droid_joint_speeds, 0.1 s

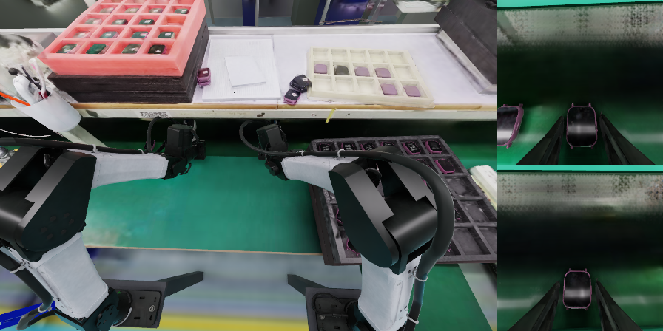R joints 27 128 76 7 22 20, 512 -106 16, 75 -3 -66, -4 -100 1, 47. L joints -16 124 66 16 -12 -11, 515 191 9, 76 1 -65, 1 -100 0, 48. Camera 119 -40 565, 48 3 -88, 3 -100 -2

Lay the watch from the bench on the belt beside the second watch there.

[0.00, 0.00, 0.00, 0.01, 0.00, 0.00, 0.35, 0.00, -0.01, 0.00, 0.00, 0.00, 0.00, 0.35]
